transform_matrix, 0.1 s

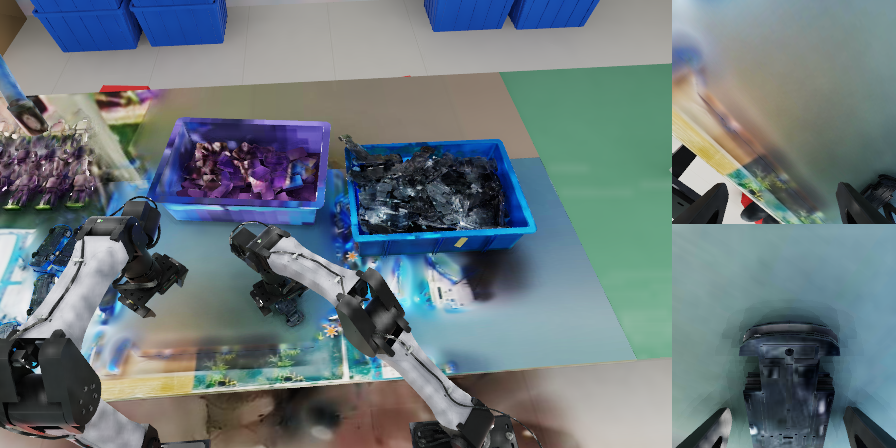R 324 53 13, -2 -2 -100, 50 -86 1, 78. L 301 293 131, -1 0 -100, 81 -59 -1, 77. Camera -86 -49 932, 56 -4 -83, -7 -100 -1
right matrix: 0.864 0.504 -0.022 0.324 0.503 -0.864 -0.019 0.053 -0.029 0.005 -1.000 0.013; gripper: 0.078
left matrix: 0.590 0.807 -0.007 0.301 0.807 -0.590 0.004 0.293 -0.001 -0.008 -1.000 0.131; gripper: 0.077

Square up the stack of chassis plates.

right matrix: 0.863 0.504 0.033 0.328 0.503 -0.864 0.040 0.056 0.049 -0.018 -0.999 0.055; gripper: 0.079
left matrix: 0.590 0.808 -0.007 0.301 0.808 -0.590 0.003 0.293 -0.002 -0.007 -1.000 0.131; gripper: 0.078
